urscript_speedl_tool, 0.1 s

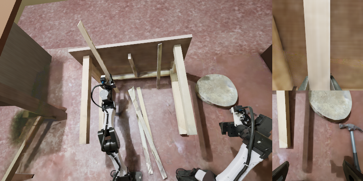R 384 838 143, 0 87 48, 100 -1 3, 92. L -330 904 522, -6 -8 100, 100 -4 5, 31. Camera 1150, -13 91 40, 99 14 0

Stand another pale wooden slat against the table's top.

speedl(in_tool([0.000, 0.000, 0.000, 0.00, 0.00, 0.00]), a=5) # right
rq_move(0) # right
speedl(in_tool([0.003, -0.004, 0.000, 0.00, 0.00, 0.00]), a=5) # left
rq_move(255) # left
